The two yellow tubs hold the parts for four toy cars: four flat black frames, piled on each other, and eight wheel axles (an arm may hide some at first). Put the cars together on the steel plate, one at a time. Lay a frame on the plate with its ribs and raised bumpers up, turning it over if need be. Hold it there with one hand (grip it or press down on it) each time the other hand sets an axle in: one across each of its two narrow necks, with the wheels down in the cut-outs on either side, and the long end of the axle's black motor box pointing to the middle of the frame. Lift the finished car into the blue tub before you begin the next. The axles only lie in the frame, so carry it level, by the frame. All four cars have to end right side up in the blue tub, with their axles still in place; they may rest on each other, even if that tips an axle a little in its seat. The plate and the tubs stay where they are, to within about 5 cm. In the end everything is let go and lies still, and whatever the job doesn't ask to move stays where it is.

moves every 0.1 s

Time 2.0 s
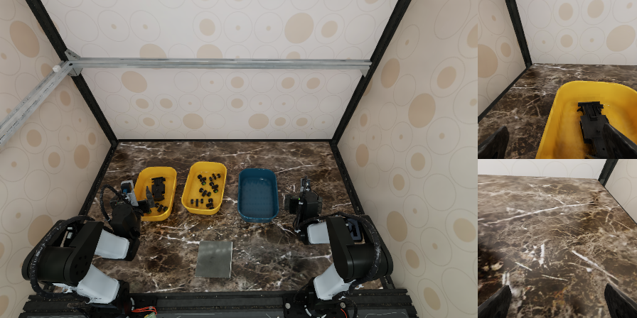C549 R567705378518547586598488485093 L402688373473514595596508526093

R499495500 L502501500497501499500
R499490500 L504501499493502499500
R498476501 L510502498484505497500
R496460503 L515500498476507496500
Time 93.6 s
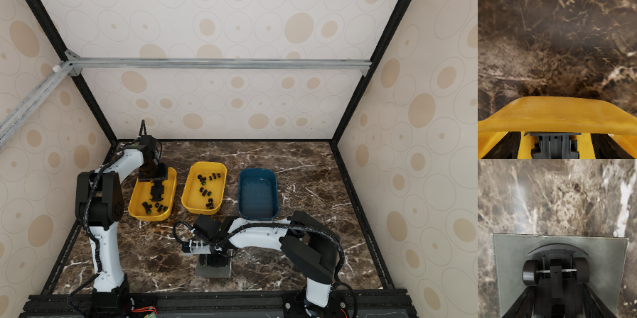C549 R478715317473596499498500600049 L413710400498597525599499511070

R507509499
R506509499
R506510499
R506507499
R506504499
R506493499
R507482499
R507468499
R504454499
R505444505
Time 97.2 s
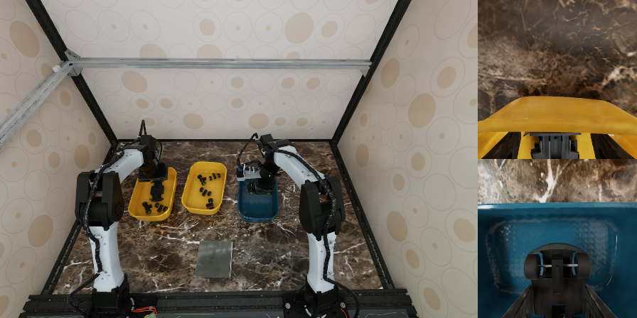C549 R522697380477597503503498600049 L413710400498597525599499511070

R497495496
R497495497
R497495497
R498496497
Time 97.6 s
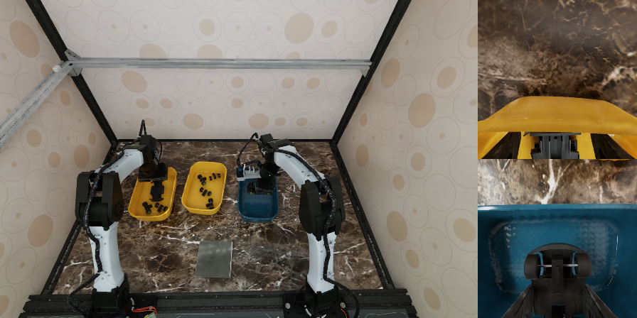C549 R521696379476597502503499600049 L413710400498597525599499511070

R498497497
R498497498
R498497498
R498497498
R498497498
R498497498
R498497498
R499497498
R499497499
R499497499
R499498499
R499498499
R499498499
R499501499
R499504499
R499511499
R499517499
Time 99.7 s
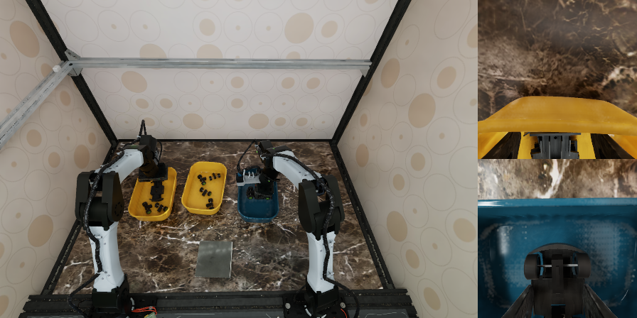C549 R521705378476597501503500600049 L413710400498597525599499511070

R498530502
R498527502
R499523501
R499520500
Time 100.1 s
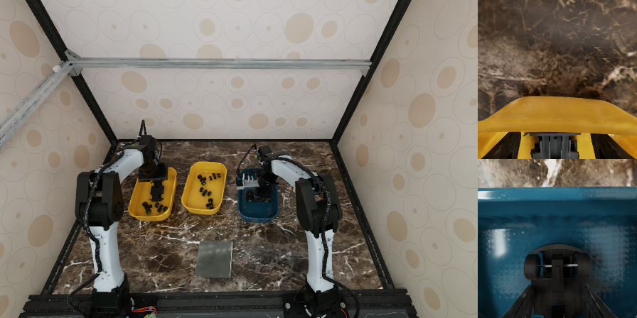C549 R521711379476597502503499600049 L413710400498597525599499511069

R499516499
R499513499
R500511498
R500510496
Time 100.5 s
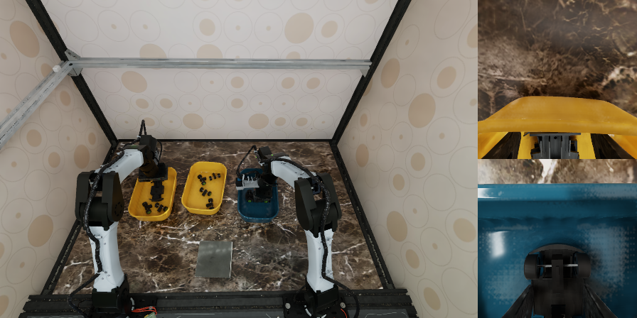C549 R521712380475597503503498600049 L413710400498597525599499511069

R500509495
R501509495
R501509495498500500514
R501509495498500500510
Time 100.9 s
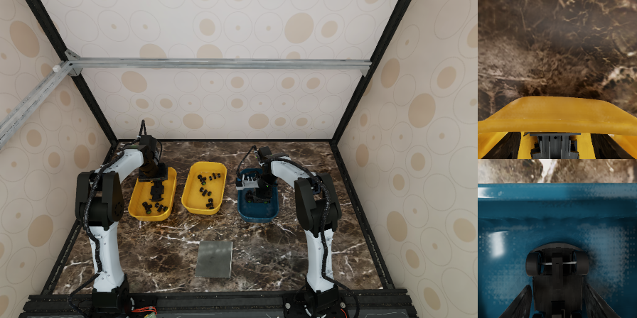C549 R521713380475597503503498600057 L413710400498597525599499511069

R501509495498500500505 L500501500
R501509495
R501507495
R501506495
R501502495 L500501500500500500495
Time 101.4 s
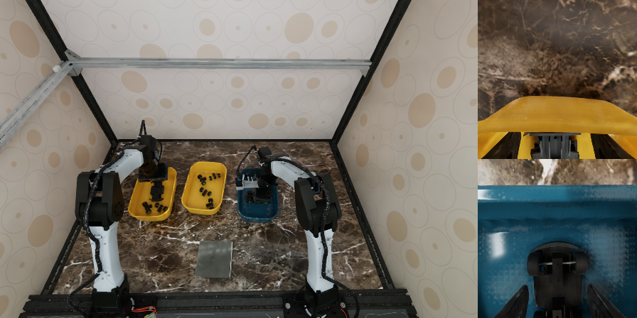C549 R521713380475597503503498600059 L413710400498597525599499511068

R501498495 L500500500500500500495
R501490495 L500500500500500500493
R501482496 L500500500500500500493
R500469498 L500500500500500500493
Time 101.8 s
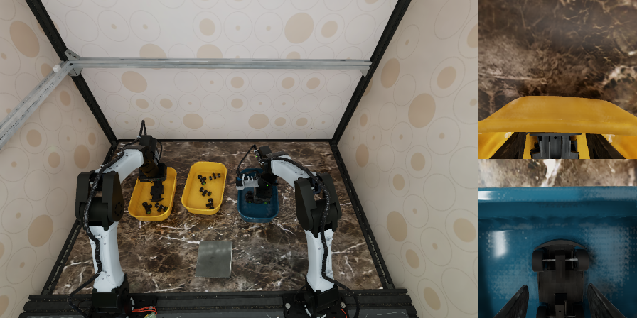C549 R521711380475597501503500600059 L413711400498597525599499511059

R500459497 L500500500500500500493
R499452496 L500500500500500500493
R498448495500502500500 L500500500500500500493
R487451498501507501500 L500495500500500500493
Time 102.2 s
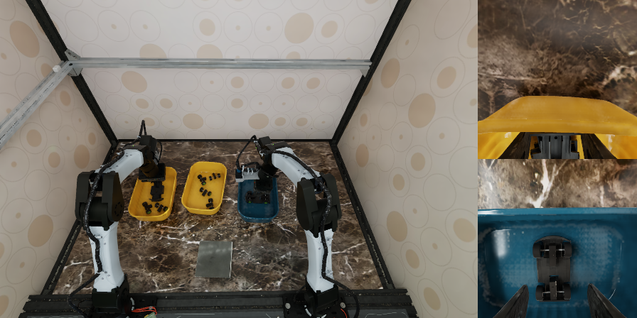C549 R520700382475597502504499600059 L413711400498597525599499511050

R475455501502513501500 L500490500500500500493
R455469507503523503500 L500479500500500500493
R442481514503531504500 L500468500500500500495
R434496522502539507495 L500450502502500500506
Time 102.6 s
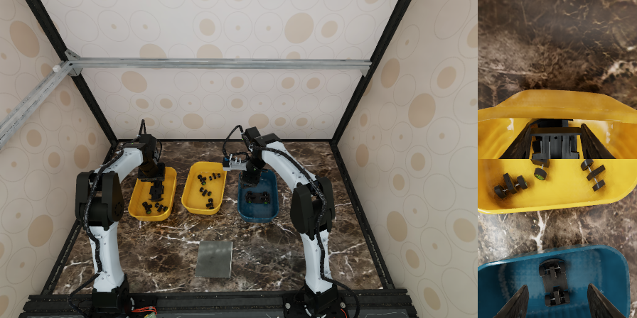C549 R504689384472595510521496598058 L413708399498597523599500511049

R431507531502545510495 L500438503
R434512536501548513493 L504435497502503500500
R436508538502548516493 L507434490502505500500
R437503539503547518493 L519447474501515500500
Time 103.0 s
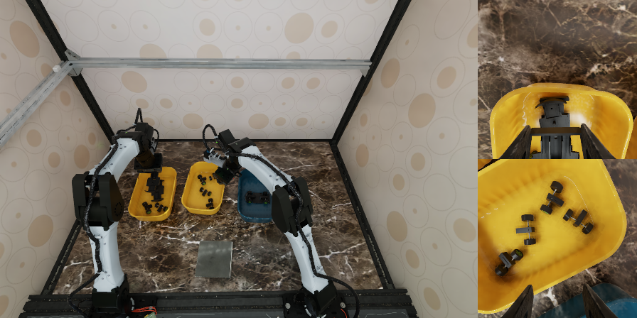C549 R483693390468593520557501582049 L413695400498597523599500510049

R437502539503546519493 L530456461502524500500
R448508533502538516493 L545468447503535500500
R460516526500531513493 L557478441504543500500
R479519518499522507493 L561486444506546499500
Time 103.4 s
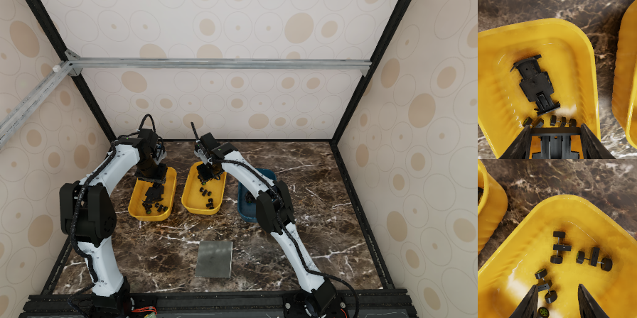C549 R466698396465589529579512560039 L424691381503599517598500480049

R489517515500515503495 L559489452508546498500
R494509513502510502500 L558490455509547497500
R495504510503506501500 L559490453509548496500
R496500508503504500500 L561491449508550496500
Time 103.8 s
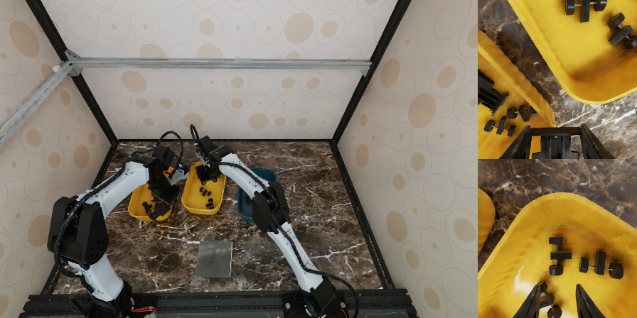C549 R465703397467590529584514552036 L439693365511599513582499443049

R496499508504503500500 L562491446508550495500
R497500506503503500500 L559492448507548495500
R498501505503502500500 L557493449506546494500
R498501504503502500500 L557494448505546494500
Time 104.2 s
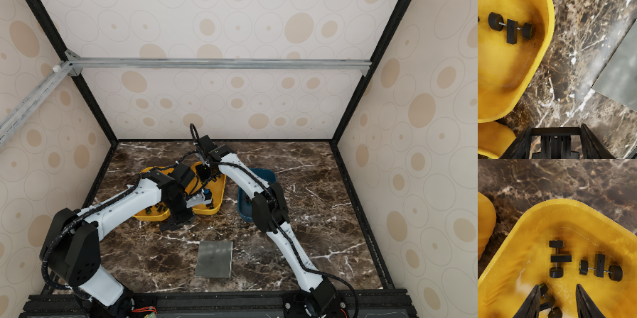C549 R465702398466589530584514552036 L458696345518598505541498409049

R498501504503502500500 L558496444505547494500
R498501504503502500500 L559496440504548494500
R497500505503502500500 L559496439504548493500
R497499505504502500500 L557498443503545493500
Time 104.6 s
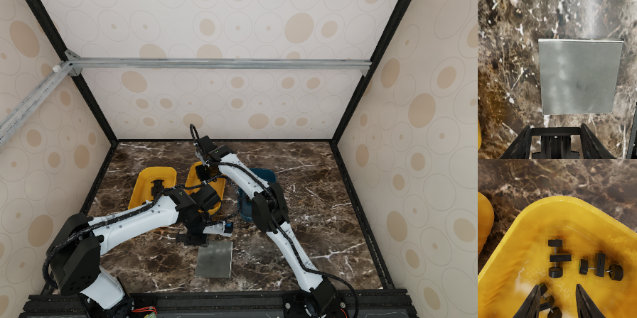C549 R465703398467589530585514551036 L476698325520598497492498400049

R497499505503502500500 L553503445502542494500
R497499505503501500500 L544512457501534495500
R497498505503501500500 L537516468501527495500
R497498505503501500500 L527514484501517494500
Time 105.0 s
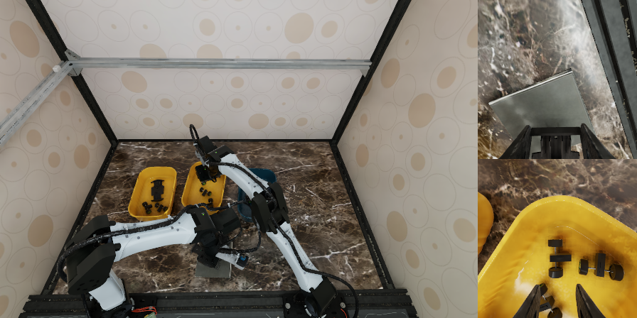C549 R465703398467590530585514551036 L486703312517598490461497408049

R497498505503501500500 L519513492501510494500
R497499505503501500500 L513510496500506494500
R497499505503501500500 L510507495500505495500
R497499504 L510502495500504495500
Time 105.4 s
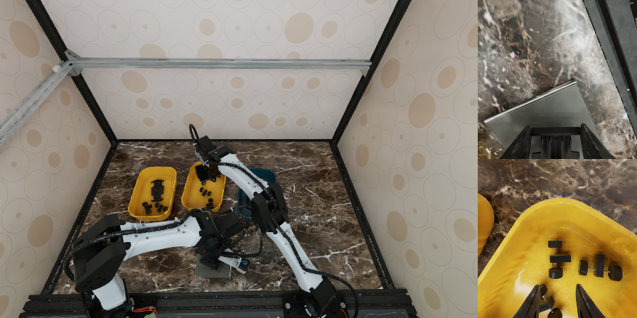C549 R465703398467589531585513551036 L489708311519598490456499410049

R498500504 L509498495500504496500
R498499504 L508497495499504496500
R498500504 L507496494499504497500
R497500504 L507496494499503497500
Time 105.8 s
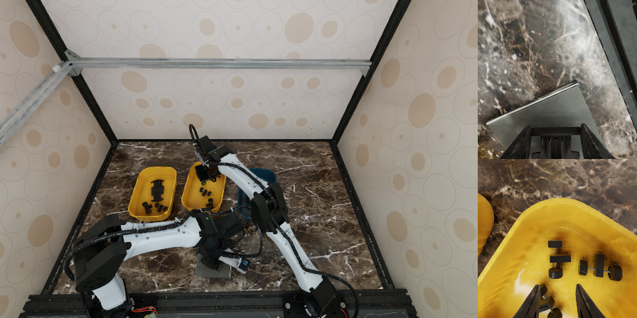C549 R465703398468589531585513551036 L489708312519598490456500410049

R497500504 L507496494499503497500
R498500504 L507496494499503497500
R498500504 L507496494499503497500
R497500504 L507496494499503497500
R498500504 L507496494499503497500
R497500504 L506497495499503497500
R497500504 L505497497500502498500
R498500504 L503497500
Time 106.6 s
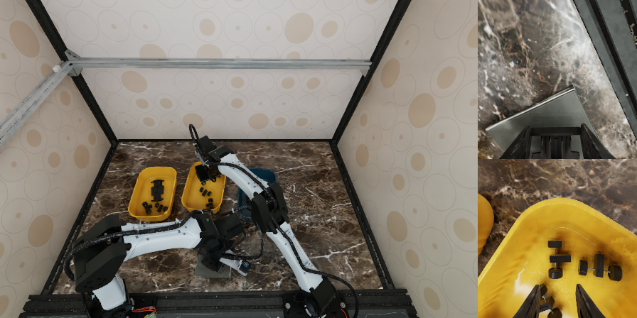C549 R465703398468589531585513551036 L490708310521597489454500411049

R497500504 L502497500
R497500504 L502497500
R497500504 L502497500
R497500504 L502497501
R498500504 L502497501
R497499504 L502497501
R498500503 L502497501
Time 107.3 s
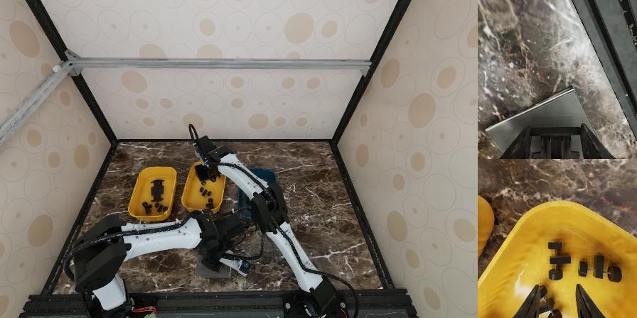C549 R464702398468589532585512551036 L490708310521597489453500412049

R499500503 L502497501
R499500503 L502497501
R499500502 L502497501
R499500502 L502498501
R499500502 L502498501
R498502502 L502499501
R498504502 L502500501
R498508501 L502503501
R497513499 L502507501
